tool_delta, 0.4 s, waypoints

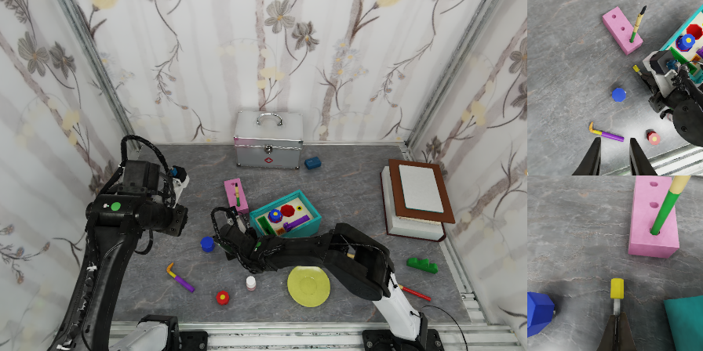R -87 839 432, -29 67 68, 92 0 39, 5. L -208 620 366, 18 87 47, 95 -2 -32, 27. Camera 881, 0 78 63, 100 0 0

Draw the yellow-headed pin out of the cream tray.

R485506512497501501495 L503496498503502501501
